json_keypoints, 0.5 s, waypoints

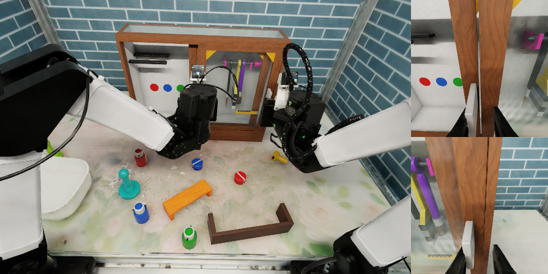R 407 -214 188, 99 1 -11, 1 -100 1, 30. L 413 4 197, 100 3 -9, 3 -100 0, 30. Camera -118 -12 522, 74 -2 -68, 1 -100 3
{"right": {"points": [287.6, -215.5, 200.6, 406.6, -189.1, 187.8, 407.2, -239.0, 188.1]}, "left": {"points": [293.9, 0.9, 207.1, 414.1, -20.9, 196.7, 412.7, 29.5, 196.6]}}

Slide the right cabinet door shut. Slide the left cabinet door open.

{"right": {"points": [287.2, -206.5, 202.6, 406.7, -182.4, 190.5, 406.5, -231.7, 190.8]}, "left": {"points": [287.8, 12.1, 211.0, 407.3, -13.3, 202.0, 407.6, 36.1, 201.4]}}
